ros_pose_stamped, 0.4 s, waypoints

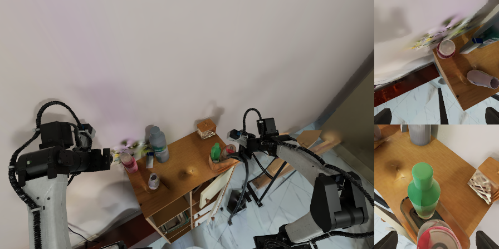R 373 -167 157, 35 71 -61, 93 -35 12, 81. L 276 350 315, 49 -2 -87, -1 -100 1, 94. Camera -47 47 866, 63 -3 -78, -8 -100 -3
right_pose: {position: {x: 0.3729, y: -0.1672, z: 0.1566}, orientation: {x: -0.723, y: -0.532, z: -0.391, w: 0.205}}
right_gripper: {position: 0.0809}
left_pose: {position: {x: 0.2765, y: 0.3498, z: 0.3148}, orientation: {x: 0.967, y: -0.003, z: 0.255, w: 0.007}}
left_gripper: {position: 0.0940}

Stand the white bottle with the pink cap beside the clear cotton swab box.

right_pose: {position: {x: 0.3731, y: -0.1727, z: 0.1486}, orientation: {x: -0.737, y: -0.522, z: -0.383, w: 0.194}}
right_gripper: {position: 0.0383}
